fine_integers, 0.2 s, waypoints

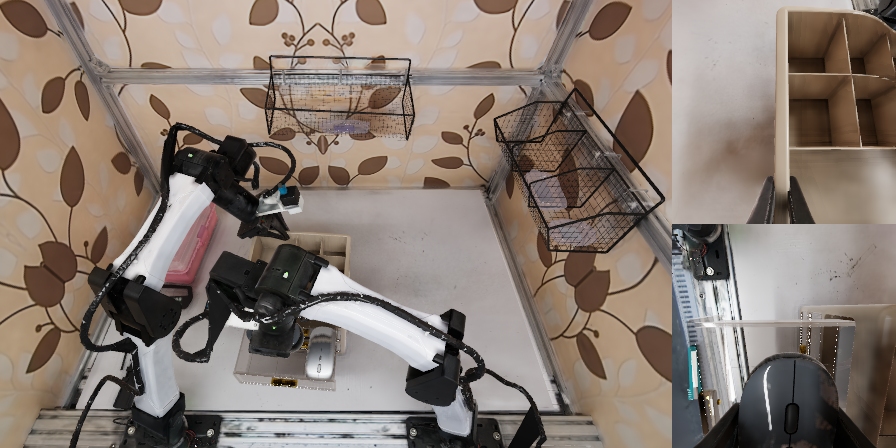R 123 66 256, 10 22 -97, 99 -8 8, 62. L 334 65 278, -5 -63 -77, -100 7 0, 9. Camera -129 -58 883, 63 1 -78, 1 -100 -1
12281,6550,25640,-22159,-20614,-3407,6227,33449,6483,27846,17475,-18785,6255,911

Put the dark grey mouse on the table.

12029,5997,27626,-21871,-20284,-4273,5613,33373,6537,27856,17604,-18818,6239,280
